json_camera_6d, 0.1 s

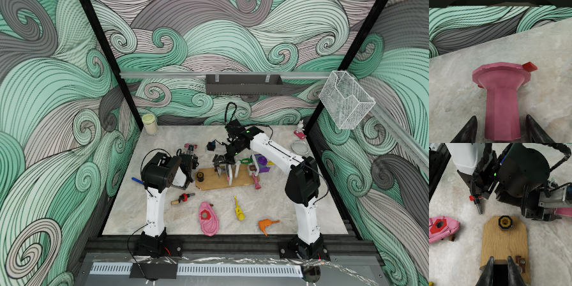R 3 91 825, -69 55 47, -16 -75 64, 15. L -152 70 1039, -3 -51 86, 97 19 15, 57. Camera 861, 0 -65 -76
{"right": {"position": [0.003, 0.091, 0.825], "rotation": [-0.703, -0.368, -0.609, -0.162, -0.751, 0.640], "gripper": 0.015}, "left": {"position": [-0.152, 0.070, 1.039], "rotation": [0.243, -0.841, -0.484, 0.969, 0.195, 0.149], "gripper": 0.057}}

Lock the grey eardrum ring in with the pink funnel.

{"right": {"position": [0.003, 0.091, 0.825], "rotation": [-0.703, -0.368, -0.609, -0.162, -0.751, 0.640], "gripper": 0.000}, "left": {"position": [-0.152, 0.070, 1.039], "rotation": [0.243, -0.841, -0.483, 0.969, 0.195, 0.148], "gripper": 0.052}}
